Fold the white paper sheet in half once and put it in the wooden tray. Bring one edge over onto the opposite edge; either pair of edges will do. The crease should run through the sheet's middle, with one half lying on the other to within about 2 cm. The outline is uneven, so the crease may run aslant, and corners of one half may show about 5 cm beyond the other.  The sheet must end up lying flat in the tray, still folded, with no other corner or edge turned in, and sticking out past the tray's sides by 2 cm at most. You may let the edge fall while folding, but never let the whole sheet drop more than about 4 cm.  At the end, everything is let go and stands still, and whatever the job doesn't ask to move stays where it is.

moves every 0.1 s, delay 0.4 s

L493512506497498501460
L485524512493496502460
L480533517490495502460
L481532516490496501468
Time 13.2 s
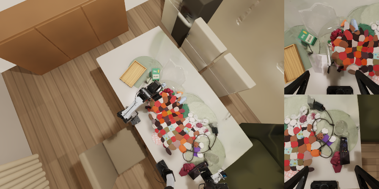C578 R623753152540589523552499414095 L531750305541587527550503414094

L484531515491498500478
L485532515490499499493
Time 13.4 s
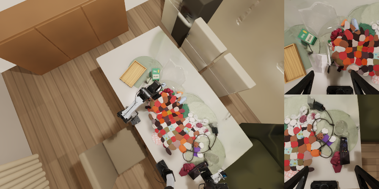C578 R623753152540589523552499414095 L528754307538589525553502415055

L492522511493500499500
L493522511493500499500
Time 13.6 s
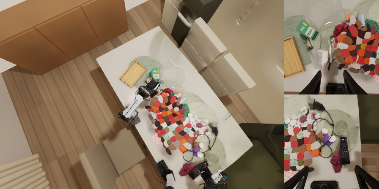C578 R623753152540589523552499414095 L523761310534592521558497419027

L491524512492500499500
L485532515490498499500
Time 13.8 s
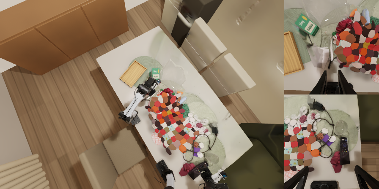C578 R623753152540589523552499414095 L520765312532593518560495420024

L489525511492499499500
L491524510492499499500
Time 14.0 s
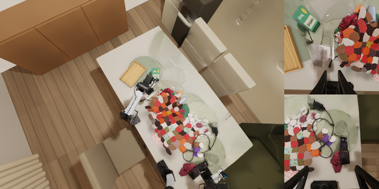C578 R623753152540589523552499414095 L518768314531594515561493421024

L490524511492499499500
L484532515490497500500
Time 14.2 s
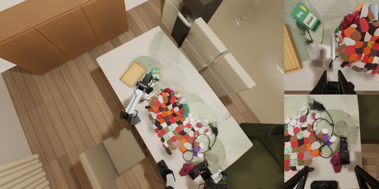C578 R623753152540589523552499414095 L515773317530595512564489424024

L481537515488496501500
L482536515488496500500
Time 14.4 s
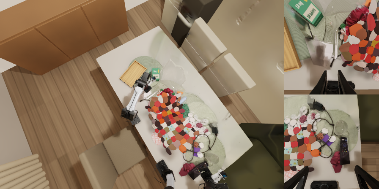C578 R623753152540589523552499414095 L513777319529595509565487425024

L484533514488496500500
L484534513488496500500
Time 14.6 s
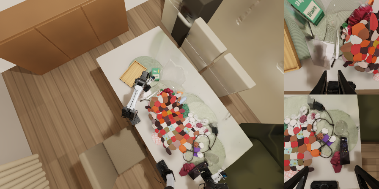C578 R623753152540589523552499414095 L510782322528596505567484428024

L485536512488496500500
L488529508490497499500
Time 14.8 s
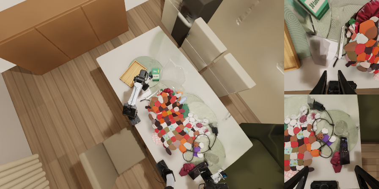C578 R623753152540589523552499414095 L506788325526597500570481431024

L490532507492498499500
L491534505493498499500
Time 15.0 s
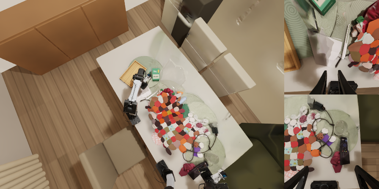C578 R623753152540589523552499414095 L503794327524597495572478435024

L491538505494499499500
L493530503495499499500
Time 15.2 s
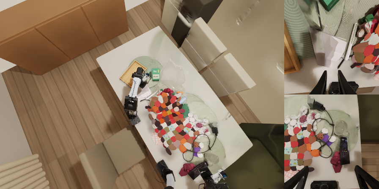C578 R623753152540589523552499414095 L500800330524597491574476438024

L494525503496499499500
L495521502497499499500
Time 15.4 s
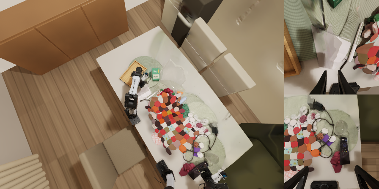C578 R623753152540589523552499414095 L499804332523597489575475439024

L495521501496499499500
L495520498495499499500
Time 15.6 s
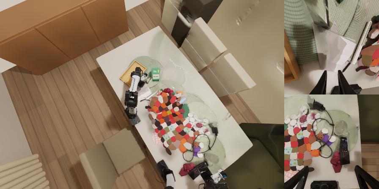C578 R623753152540589523552499414095 L497810332523596486576473441024

L496517498495499499500
L497514497495500499500
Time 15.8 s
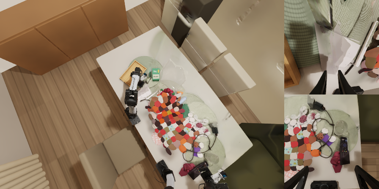C578 R623753152540589523552499414095 L497813334523596487576473441024

L497513496495500500500
L497512495495500500500
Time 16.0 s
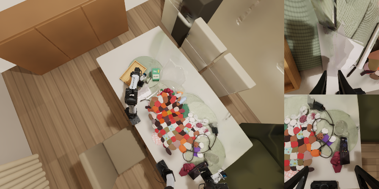C578 R623753152540589523552499414095 L496817335523596486577473442024

L497511495496499500500
L496511495496499500500
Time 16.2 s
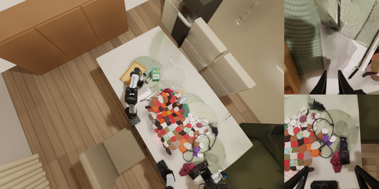C578 R623753152540589523552499414095 L495818335523596485577472443024

L496509494495499500500
L497507493495499500500
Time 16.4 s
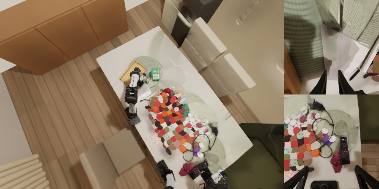C578 R623753152540589523552499414095 L495820336523596484577472443024

L498505493495500500500
L498503493496500500500
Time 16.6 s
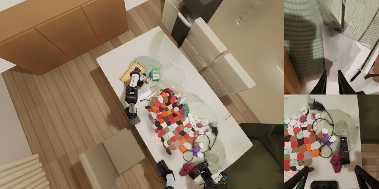C578 R623753152540589523552499414095 L495820336523596485577472443024

L498503493496500500500
L498503493496500500500
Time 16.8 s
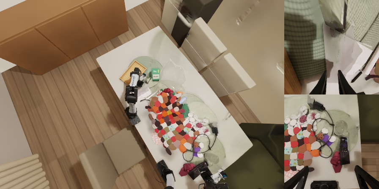C578 R623753152540589523552499414095 L495822336523596484577472443024

L498503493496500500500
L498502493496500500500
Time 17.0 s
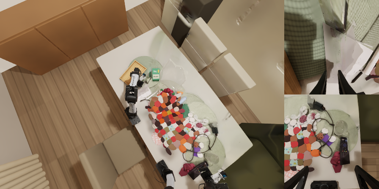C578 R623753152540589523552499414095 L495822336523596484577472443024

L499500495
L500499496
L500499498
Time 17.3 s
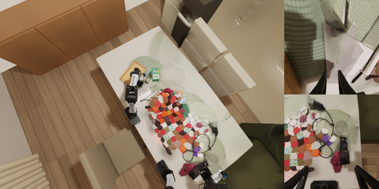C578 R623753152540589523552499414095 L495822336523596483577471444024

hold
hold
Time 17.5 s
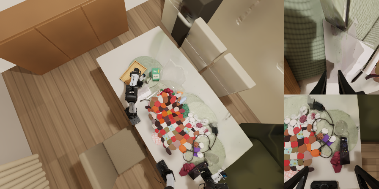C578 R623753152540589523552499414095 L494823335523595481577470444024

hold
hold
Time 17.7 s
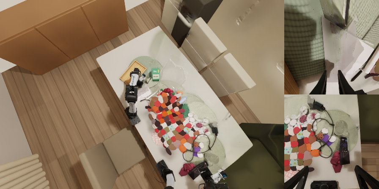C578 R623753152540589523552499414095 L494822334523595480577470444024

L499503502
L498506502
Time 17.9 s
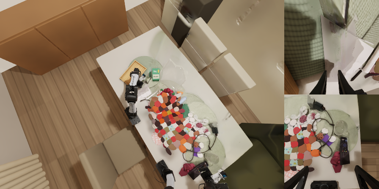C578 R623753152540589523552499414095 L494823334523595480577469444024

L497509501
L497510502
L498509501
L499509502
L500510502
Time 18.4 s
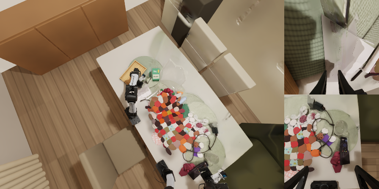C578 R623753152540589523552499414095 L494824334523595480577469445024

L500509502
L500507501
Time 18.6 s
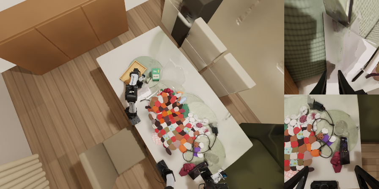C578 R623753152540589523552499414095 L493824334523595480577469445024

L500504501
L500503501
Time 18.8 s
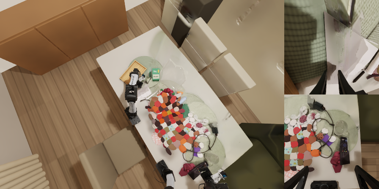C578 R623753152540589523552499414095 L493825334523595480577469445024

L500502501
L500502501
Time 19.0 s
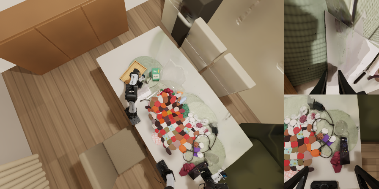C578 R623753152540589523552499414095 L493826334523595480577469445024

L500502501
hold
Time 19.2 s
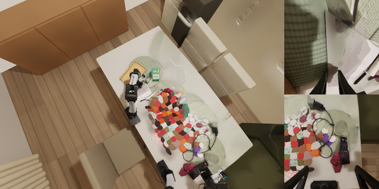C578 R623753152540589523552499414095 L493826334523595480577469445024

hold
L500502501501499500476
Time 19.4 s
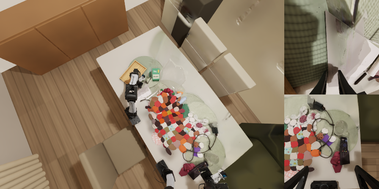C578 R623753152540589523552499414095 L493827334523595480577469445024

L500503501501500500476
L500502501501500500492
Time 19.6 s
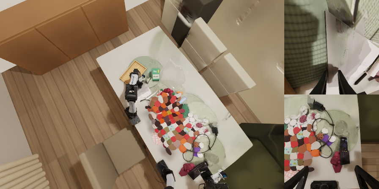C578 R623753152540589523552499414095 L493827334523595480577469445024

L500502501500500500492
L500502501500500500492
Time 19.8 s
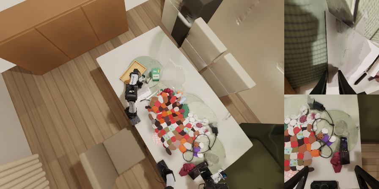C578 R623753152540589523552499414095 L493827334523595480577469444008

hold
L500501502506500505492
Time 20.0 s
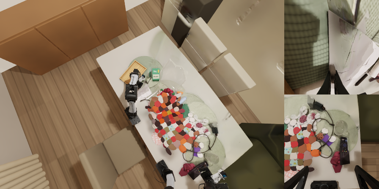C578 R623753152540589523552499414095 L493827334523595480577469444008

L499500503511500511492
L498498503515499516492
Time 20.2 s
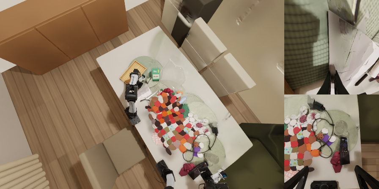C578 R623753152540589523552499414095 L493827334523595481577470444008

L497497506517499519492
L496496508518498520492
L495494509519497521492
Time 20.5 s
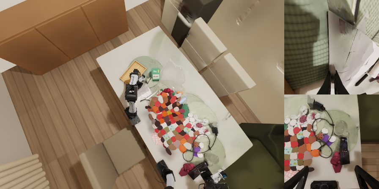C578 R623753152540589523552499414095 L493827334522596484578472444008

L494492511520497521492
L494491512521497521492
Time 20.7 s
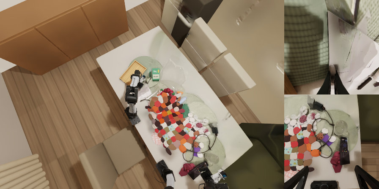C578 R623753152540589523552499414095 L494827334514599491579484441008

L493490513521496521492
L492488514522496521492
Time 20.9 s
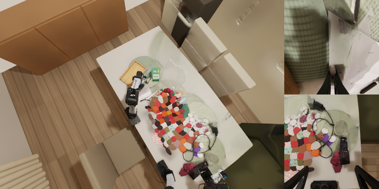C578 R623753152540589523552499414095 L494827334505600499579495439008

L491486515523495521492
L490484517524494521492
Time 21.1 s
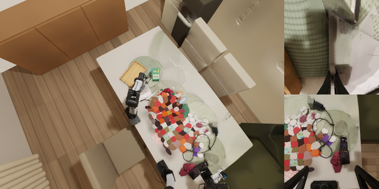C578 R623753152540589523552499414095 L494827334495600507579508439008

L489482519524493521492
L488480520525493521492
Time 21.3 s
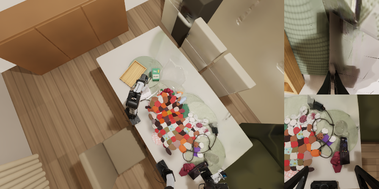C578 R623753152540589523552499414095 L494827334484597516576523440008

L489479521526493521492
L491479518526494520492
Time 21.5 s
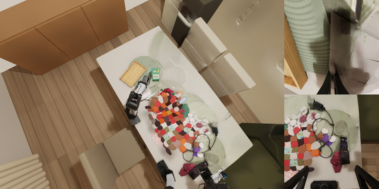C578 R623753152540589523552499414095 L494827334477595522574531441008

L494482515520495515492
L494486512515495509492
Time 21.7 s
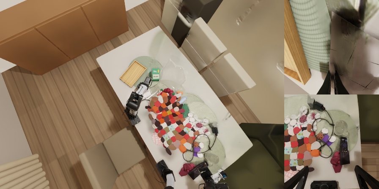C578 R623753152540589523552499414095 L492826335468590530571544445008

L495488510510495505492
L497490508508496503492
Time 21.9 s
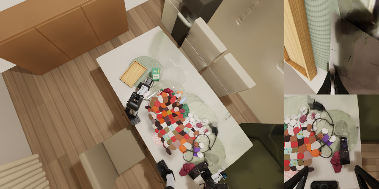C578 R623753152540589523552499414095 L491824337459583538567556450008

L498491506506497503492
L499492506506498502492
